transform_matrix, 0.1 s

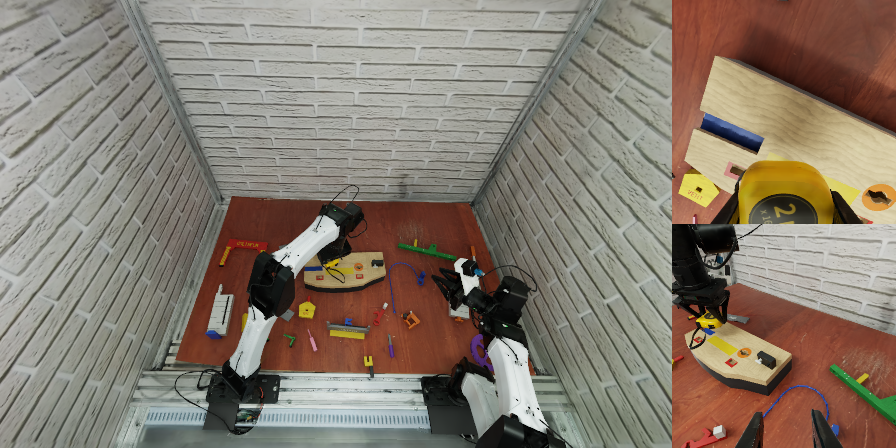R 266 -255 207, 74 63 -22, 65 -76 0, 31. L 372 66 120, 12 11 -99, 46 -89 -5, 53. Camera -107 56 915, 62 -1 -79, 1 -100 2
right matrix: 0.168 0.648 0.743 0.266 0.145 -0.762 0.631 -0.255 0.975 0.002 -0.222 0.207; gripper: 0.031
left matrix: 0.881 0.458 0.120 0.372 0.446 -0.888 0.113 0.066 0.158 -0.046 -0.986 0.120; gripper: 0.053

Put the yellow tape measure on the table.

right matrix: 0.165 0.648 0.743 0.266 0.146 -0.761 0.632 -0.255 0.975 0.004 -0.220 0.207; gripper: 0.030
left matrix: 0.956 0.276 0.097 0.385 0.261 -0.954 0.147 0.128 0.133 -0.116 -0.984 0.112; gripper: 0.012
